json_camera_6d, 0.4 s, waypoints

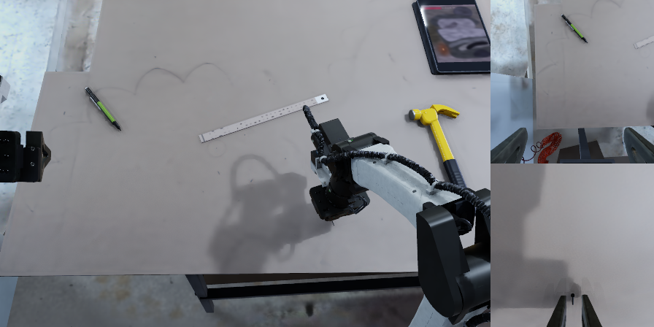R 184 105 895, 1 49 87, 95 -27 15, 15. L -344 -14 625, -1 -4 100, 100 4 1, 94. Camera 874, 2 -44 -90
{"right": {"position": [0.184, 0.105, 0.895], "rotation": [-0.311, -0.828, 0.467, 0.950, -0.275, 0.146], "gripper": 0.015}, "left": {"position": [-0.344, -0.014, 0.625], "rotation": [0.041, -0.998, -0.043, 0.999, 0.040, 0.011], "gripper": 0.094}}

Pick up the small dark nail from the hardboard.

{"right": {"position": [0.186, 0.114, 0.895], "rotation": [-0.311, -0.818, 0.483, 0.950, -0.277, 0.142], "gripper": 0.014}, "left": {"position": [-0.344, -0.014, 0.625], "rotation": [0.041, -0.998, -0.043, 0.999, 0.040, 0.011], "gripper": 0.094}}
